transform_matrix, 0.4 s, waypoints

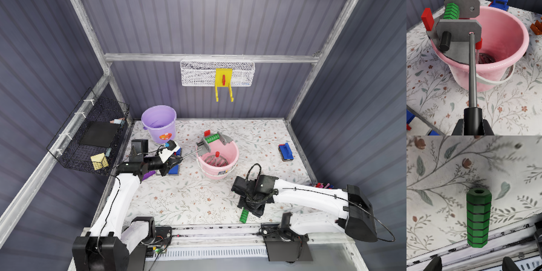R 85 -138 91, 1 4 -100, -44 -90 -4, 54. L 259 171 235, 43 -76 -49, -87 -49 0, 16. Camera -141 71 878, 64 -2 -76, -2 -100 1
right matrix: 0.899 -0.438 0.008 0.085 -0.438 -0.898 0.036 -0.138 -0.009 -0.035 -0.999 0.091; gripper: 0.054
left matrix: 0.243 -0.871 0.427 0.259 -0.428 -0.491 -0.759 0.171 0.870 0.002 -0.492 0.235; gripper: 0.016

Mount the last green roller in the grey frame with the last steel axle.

right matrix: 0.898 -0.439 0.000 0.083 -0.439 -0.898 -0.002 -0.147 0.001 0.002 -1.000 0.081
left matrix: 0.245 -0.870 0.427 0.258 -0.432 -0.492 -0.755 0.171 0.868 0.001 -0.497 0.234; gripper: 0.000
